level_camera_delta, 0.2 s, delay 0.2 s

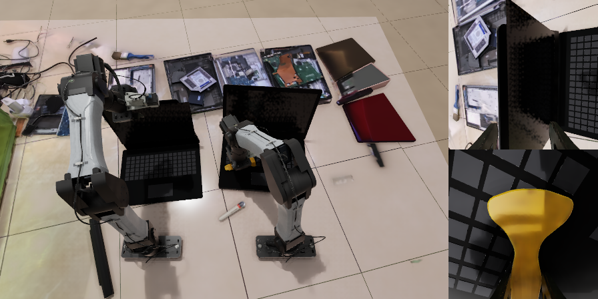R 47 875 394, 0 100 0, 35 0 -94, 29. L -278 621 479, 29 85 44, 10 43 -90, 51. Camera 904, -1 88 47, 100 1 0

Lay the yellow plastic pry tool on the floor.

R499496502501500501475 L500500500500500500499
